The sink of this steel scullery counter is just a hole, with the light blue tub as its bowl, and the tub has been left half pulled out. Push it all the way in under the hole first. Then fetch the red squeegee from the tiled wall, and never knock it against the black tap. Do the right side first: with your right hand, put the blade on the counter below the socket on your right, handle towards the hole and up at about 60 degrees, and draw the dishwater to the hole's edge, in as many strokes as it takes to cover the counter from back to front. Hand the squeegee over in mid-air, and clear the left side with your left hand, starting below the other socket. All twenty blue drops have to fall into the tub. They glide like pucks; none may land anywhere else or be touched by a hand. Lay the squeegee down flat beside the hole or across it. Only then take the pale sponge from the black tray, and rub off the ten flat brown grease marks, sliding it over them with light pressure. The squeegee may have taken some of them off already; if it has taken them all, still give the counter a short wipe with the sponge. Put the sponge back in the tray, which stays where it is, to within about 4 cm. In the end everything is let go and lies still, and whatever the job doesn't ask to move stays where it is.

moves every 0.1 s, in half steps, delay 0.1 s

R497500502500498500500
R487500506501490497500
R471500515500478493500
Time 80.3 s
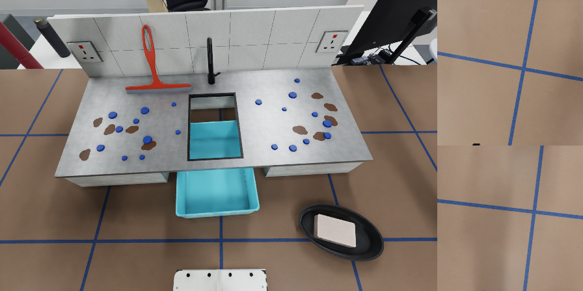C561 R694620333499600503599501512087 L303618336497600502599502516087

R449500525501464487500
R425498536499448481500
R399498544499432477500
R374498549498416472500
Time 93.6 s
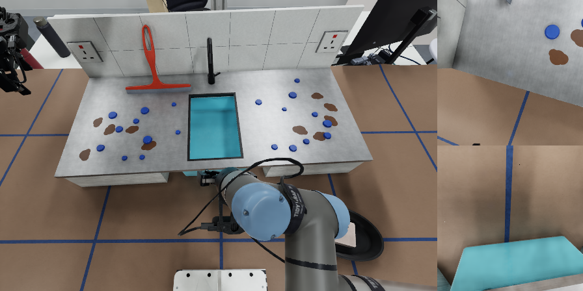C561 R502640306482583553402481496087 L364605362491599511529513405087

R501482502 L501488502
R501490502 L501492502
R501494502 L501494502
R501496502 L501496502
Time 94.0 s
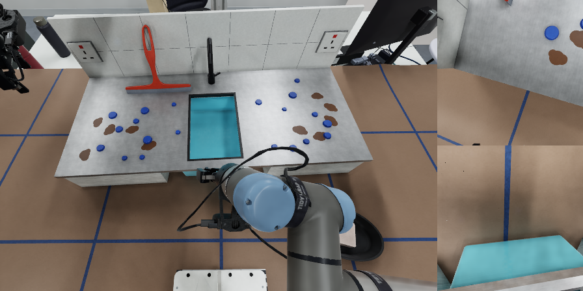C561 R502637306481584550402481496087 L364604362491599511529513405087

R501496502
hold
hold
hold
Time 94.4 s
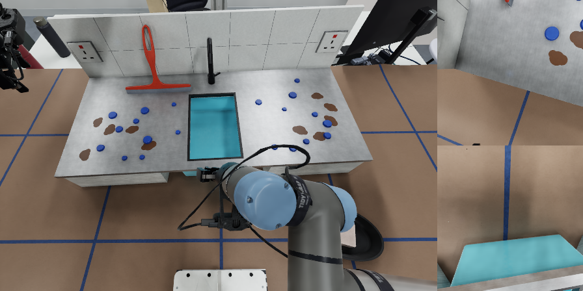C561 R503637306481585550402481496087 L364603362491599511529513405087

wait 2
L501500502
L508500509499508503500
L521500517499518503500
L536500529501530504500
L551502540499542506500
L571502551500556507500
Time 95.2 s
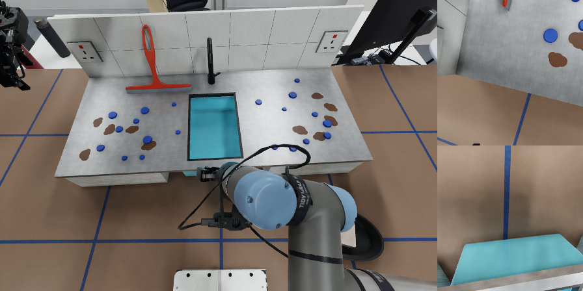C561 R503636307481584550402481496087 L366603364491599512523514404087

L588500561500566510500
L603498570500576510500
L618496574501584512500
L631494578501592512500
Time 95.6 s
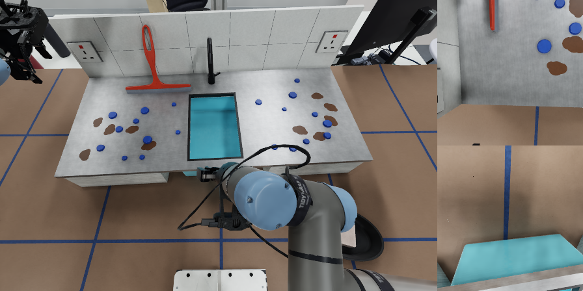C561 R503637307481584550402481496087 L376602371491599514497514401087

L643492579500598514500
L652490578501602516500
L661488577501604516500
L668484572502606518500
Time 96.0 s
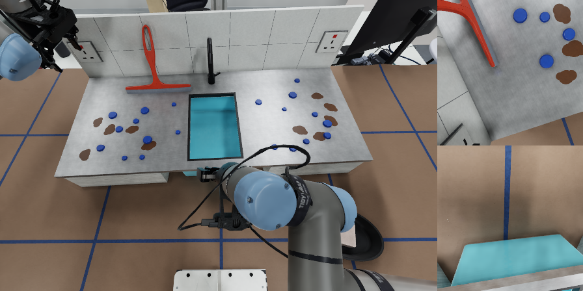C561 R503637307481584550402481496087 L393601381492598518458513410087

L670482568502606518500
L670480561504604517500
L668480555504600517500
L662478547504594517500
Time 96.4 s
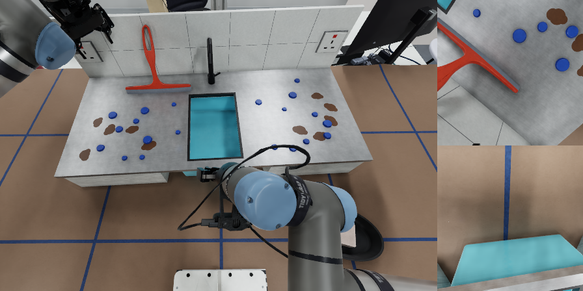C561 R503637306481584550402481496087 L413598390494597522423510437087

L655478540504588517500
L643478533505580514500
L629480526505570514500
L610482520503560512500
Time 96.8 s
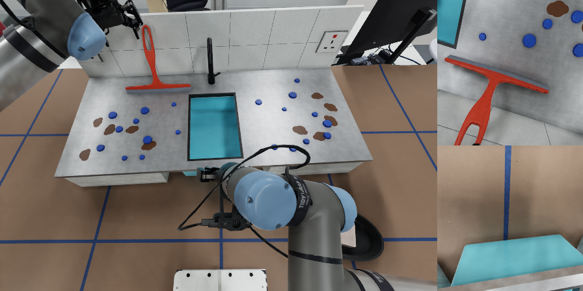C561 R503637306481584550402481496087 L431595395497597526405505470087

L588486515504548509500
L564492509502536506500
L542496505501522504500
L526500502499512503500
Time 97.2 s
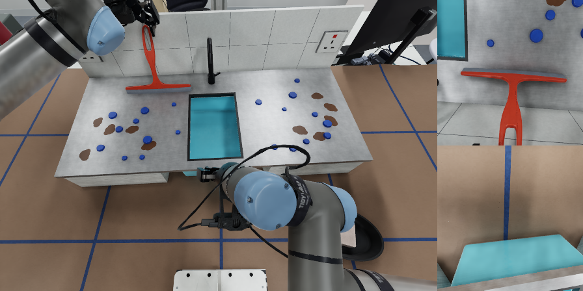C561 R503637306481584550402481496087 L442593397499596528400501492087

L513502501499506503500
L507504500
L504504499
L502506499
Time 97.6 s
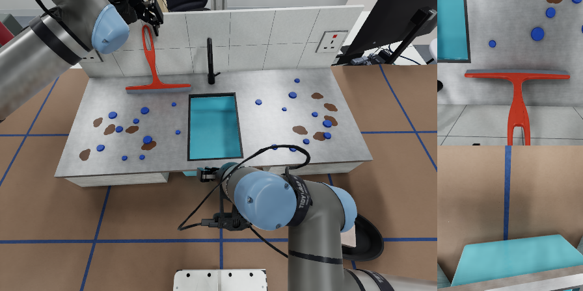C561 R503637306481584550402481496087 L444593398499596528400501495087

L502504499
hold
hold
hold
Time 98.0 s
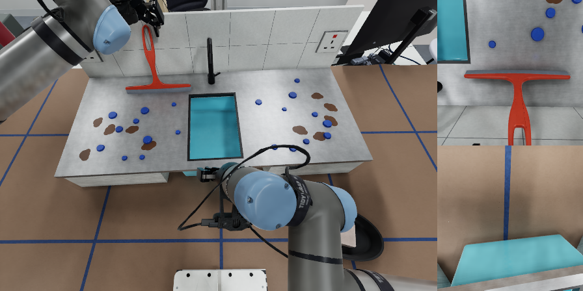C561 R503637306481584550402481496087 L445593397499596528400500496087

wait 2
L499534513
L498600533
L496634541498498501500
L495618535
L493588522
L493550512
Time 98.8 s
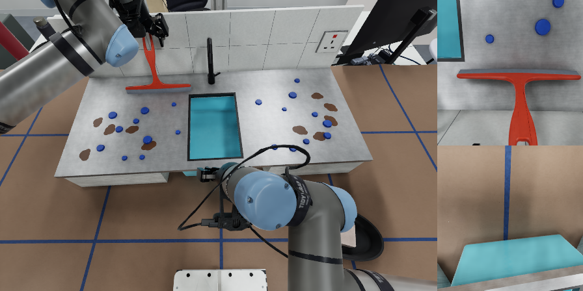C561 R503637306481584550402481496087 L445605401498596527400500495087

L496526505
L497514502
L497508502
L498504501
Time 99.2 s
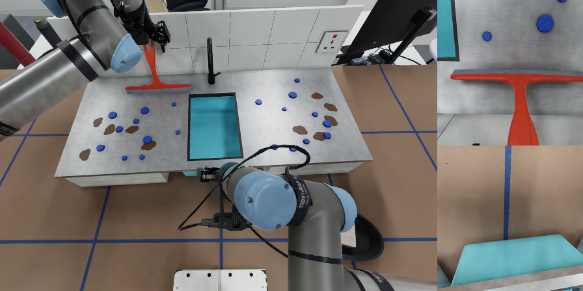C561 R503637306481584550402481496087 L445610402498596527400499495087

hold
hold
hold
hold
L500498500500500500460
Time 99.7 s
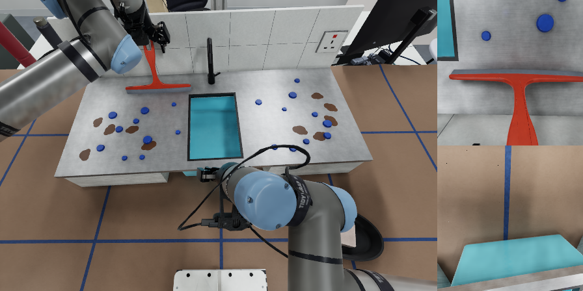C561 R503637306481584550402481496087 L444610403498596527400499495087

L500498500500500500460
L500498500500500500460
hold
L500498500500500500460
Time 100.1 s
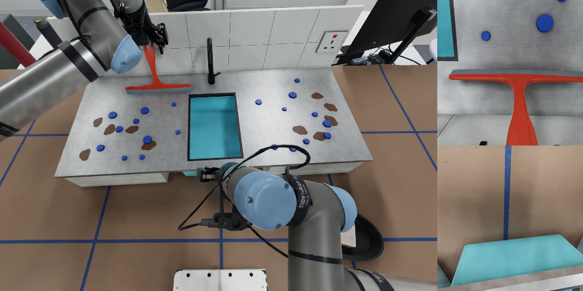C561 R503637307481584550402481496087 L444610403498596527400499495067

L500498500500500500460
L500498500500500500460
L500498500500500500460
L500498500500500500464
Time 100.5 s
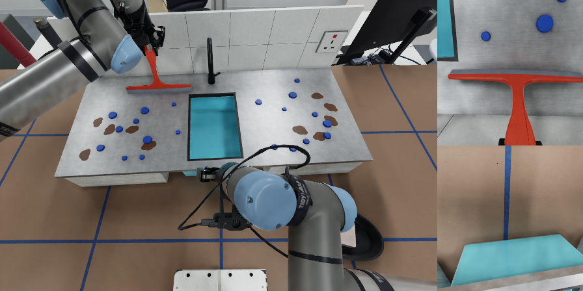C561 R503637307481584550402481496087 L444610402498596527400499495035

L500498500500502500465
L500498500500502500465
hold
hold
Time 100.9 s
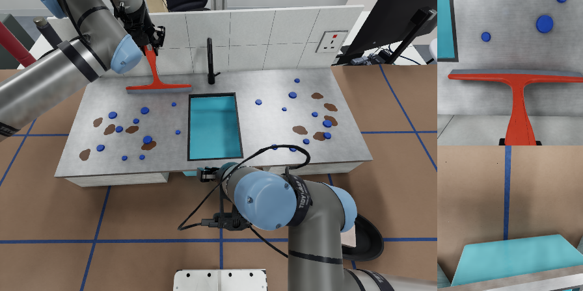C561 R503637307481584550402481496087 L444610402498596527400499495035

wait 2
L501490497
L500478493
L499468488
L500462486
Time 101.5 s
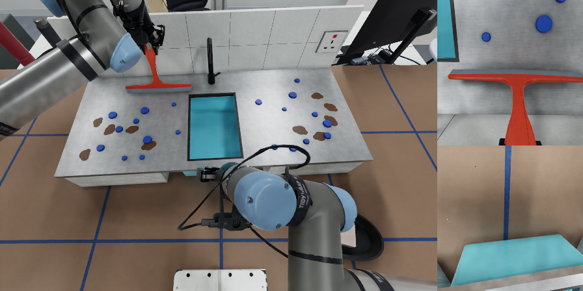C561 R503637307481584550402481496087 L444609402498596527400499496035

L499458484
L499456484
L499456484
L500456483
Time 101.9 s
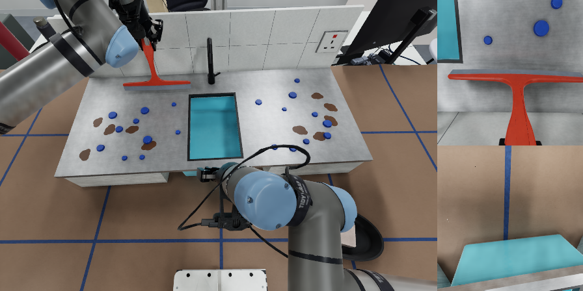C561 R503637307481584550402481496087 L444604400498596527400499496035

L500454483
L500454483
L500454483
L500454483
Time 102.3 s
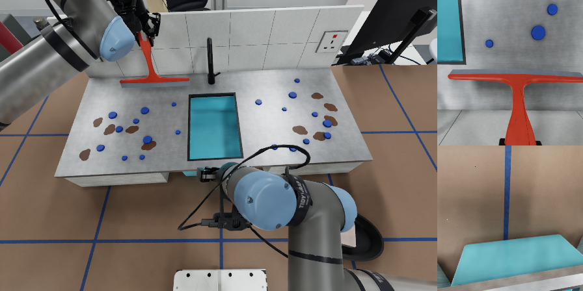C561 R503637307481584550402481496087 L444598398498596527400499496035

L501464487
L503474491
L504484495
L503492498
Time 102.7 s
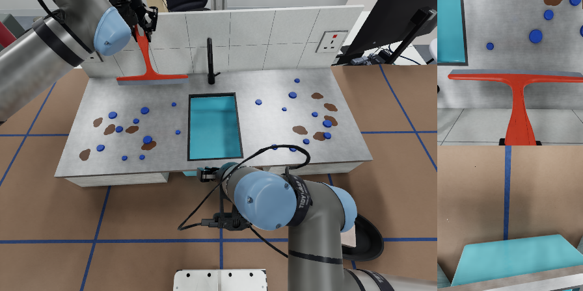C561 R503637307481584550402481496087 L444594397498596527400499495035

L504494499
L503496501
hold
hold
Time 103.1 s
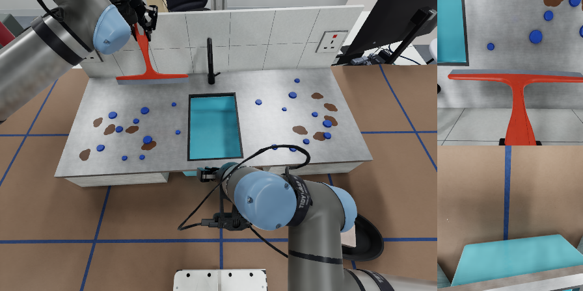C561 R503637307481584550402481496087 L444593397498596527400499496035

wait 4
R498498501500498500500
R501488504500492500500
R502474511501484502500
R504456517502472503500
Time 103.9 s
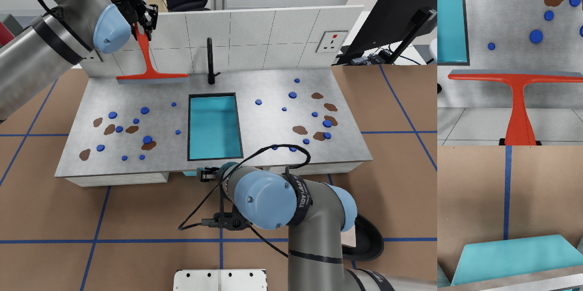C561 R502636307481584550402481495087 L445593397498596527400499496035

R509436520503460505500
R510416522504448507500
R513396523508438509500
R516376520514428510500
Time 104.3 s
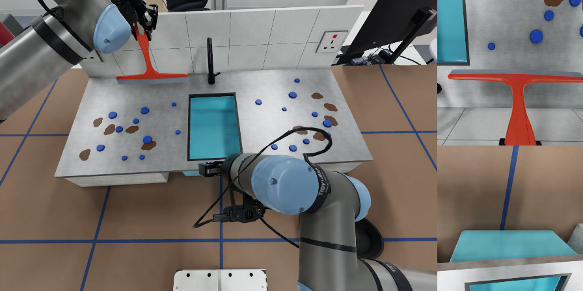C561 R503629309472584547404479480087 L445593397498596527400499496035

R520358515520422511500
R524344508527416511500
R528334498532414512500
R533330487539412512500
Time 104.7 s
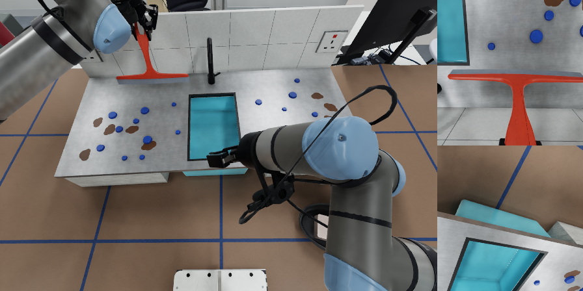C561 R505613311454579541417477450087 L445593397498596527400499496035

R534332479543414514500
R537338472547420512500
R538350467547426512500
R537368465543436510500
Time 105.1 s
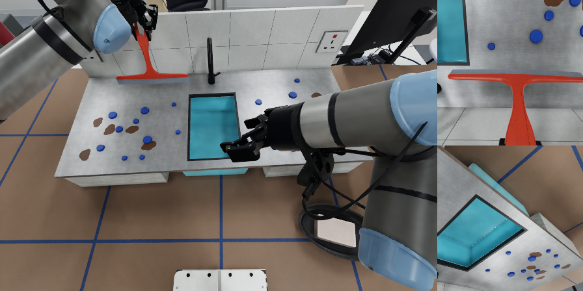C561 R509593309436569534441485421087 L445593397498596527400499496035

R532392469537448509500
R524422474528462505500
R516450482518476505500
R510472490511486502500
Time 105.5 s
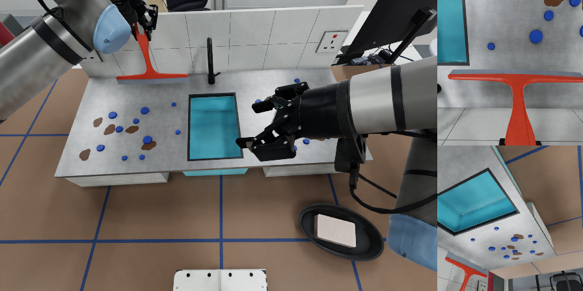C561 R512579306427562528462497408087 L444593397498596527400499496035

R505486494506494501500
R503494498
hold
hold
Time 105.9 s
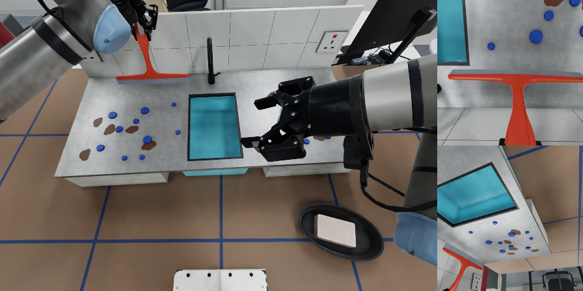C561 R513576305425560527466500406087 L444593397498596527400499496035

hold
L505500497500502500490
L517500486499510498490
L539500471498522497490
L566498451497538495490
L591498428494554495490
L616494407494570495490
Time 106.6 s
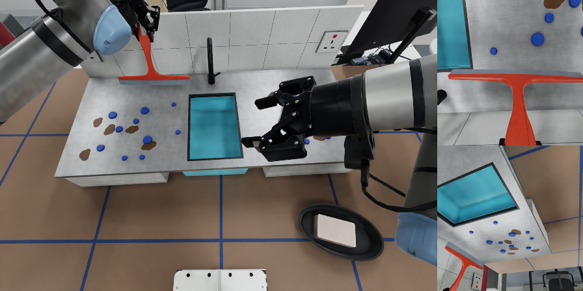C561 R514576305425560528465500406087 L448593394501597526400500503035

L634490384494584492490
L647486364496596491490
L656480345497606488490
L661476328500614486490
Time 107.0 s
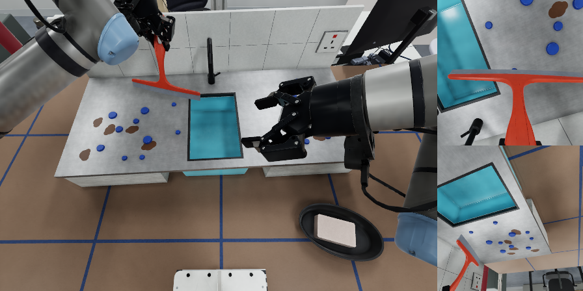C561 R513576305425560527465500406087 L463592382512597522406504535035

L661470313502618482490
L656462302504622481490
L648456295507624478490
L638450290509624474490
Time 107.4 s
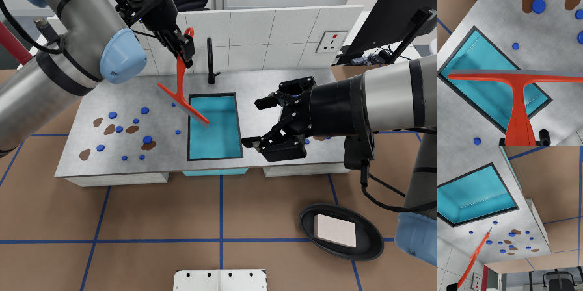C561 R513576305425561527465500406087 L482588360527596512434509575035

L623446290511620473490
L610444295513614472490
L594442303514608471490
L579444318514598471490
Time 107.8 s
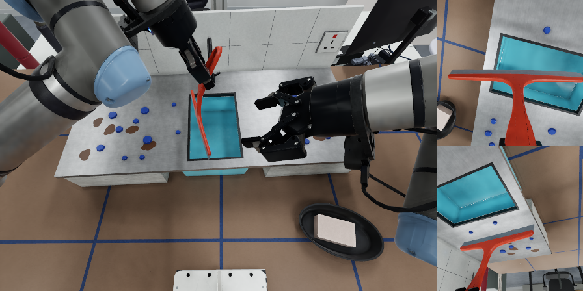C561 R513576305425561527465500406087 L498582336540592499480510597035

L564448335514588471490
L550454357512574475490
L539460384510560479490
L526470414509544484490
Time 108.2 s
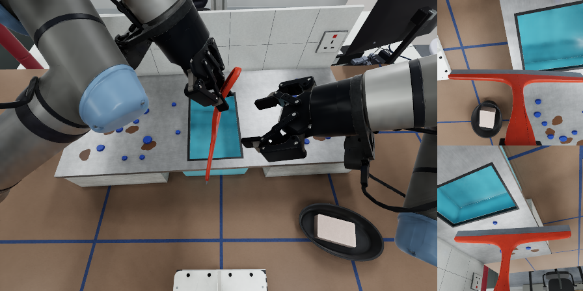C561 R513576305425561527465500406087 L506575316548587488518504598035

L518480444505528489490
L511490466503516493490
L506494481501508497490
L504498488
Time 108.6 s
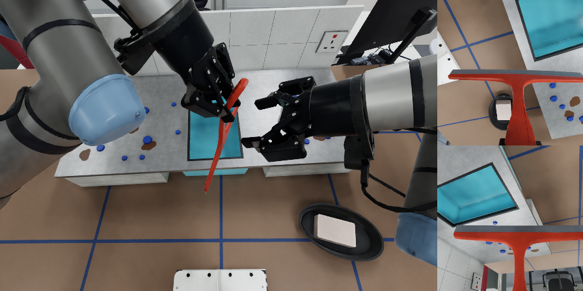C561 R513576305425561527465500406087 L508573308550585483532500595035

L503498493
L501500494
L502500496
L502498496
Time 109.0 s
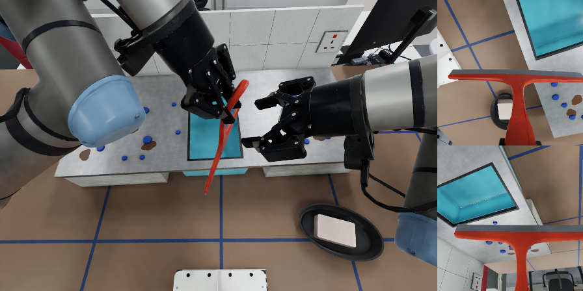C561 R513576305425561527465500406087 L508573307550585482533500595035

hold
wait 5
R475520510
R430556526499500506500
R406574532499500506500
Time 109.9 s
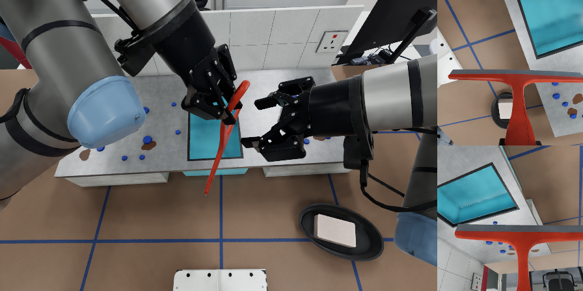C561 R513577305425561527465500406087 L509572307550585482533500594035

R414564527
R439546517
R465526509
R481514504
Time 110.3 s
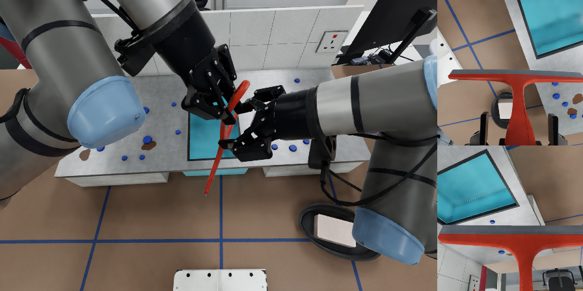C561 R503585309424559527466499406087 L509572307550585482533500594035

R491506501
R496504501
hold
hold
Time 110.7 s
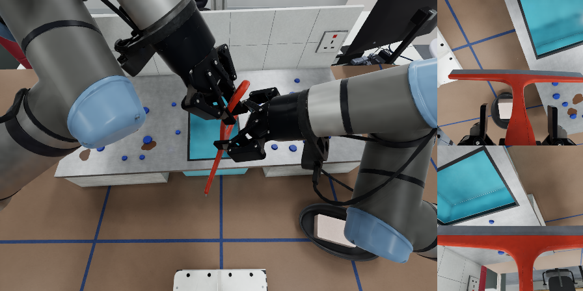C561 R501586309424559527465499406087 L509572307550585482533500594035

hold
R502498499500500500460
R502498499500500500460
R502498499500500500460
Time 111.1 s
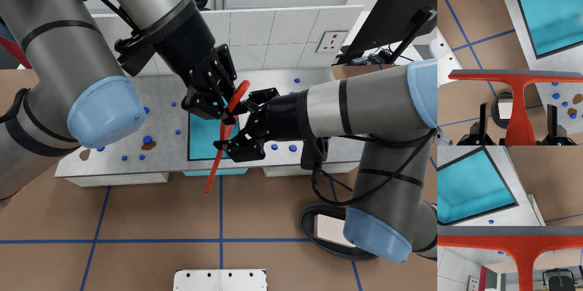C561 R501586309424559527465499406087 L509572307550585482533500594035

hold
R502498499500500500460
R500500500500500500460
R500500500500500500460
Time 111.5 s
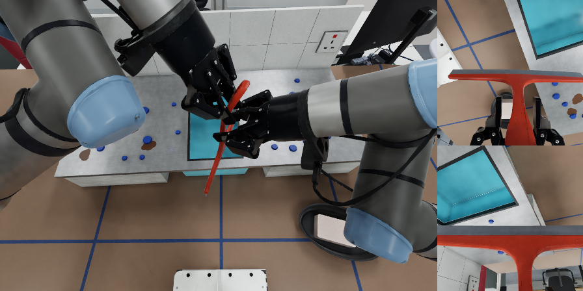C561 R501586309424559527466499406047 L509572307550585482533500594035

R500500500500500500460
R500500500500500500460
R500500500500500500474
R500500500500500500480
